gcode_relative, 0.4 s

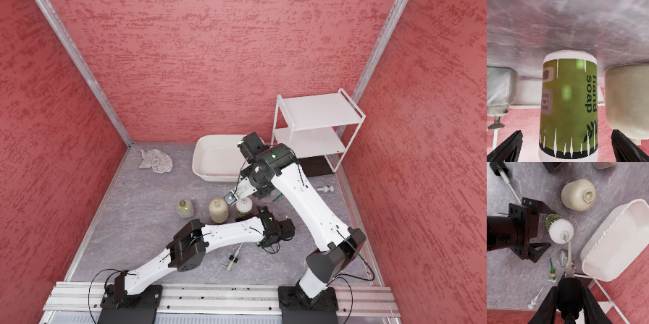R 281 -109 287, 28 19 -94, 73 59 34, 26. L 289 -99 89, 78 33 -53, -41 91 -3, 88. Camera -110 -89 898, 64 1 -77, 1 -100 0

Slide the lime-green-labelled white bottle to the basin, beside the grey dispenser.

T1 G91 G1 X0.0 Y0.0 Z0.0 A0.0 B0.0 C0.0 S15.6
T2 G91 G1 X11.4 Y7.2 Z-9.7 A0.6 B0.5 C0.2 S87.7
